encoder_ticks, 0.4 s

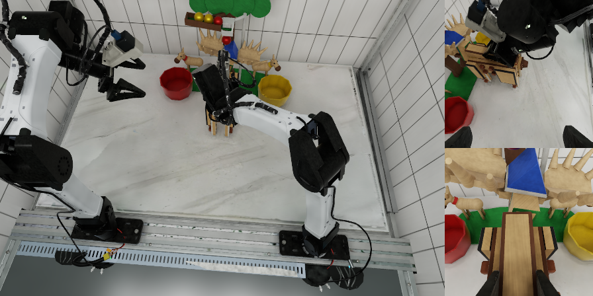R joints 46 112 88 -15 41 28, 445 -5 195, 87 -3 -49, -3 -100 0, 31. L joints 5 92 107 -91 52 78, 306 192 341, 19 -77 -61, -98 -20 -6, 84. Camera -147 -41 847, 48 3 -88, 7 -100 1
2571,3327,3048,1879,2509,2361,31,2101,3094,3264,1010,2636,2940,84

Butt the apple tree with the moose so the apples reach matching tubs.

2560,3337,3053,1912,2512,2356,0,2101,3094,3264,1010,2636,2940,84
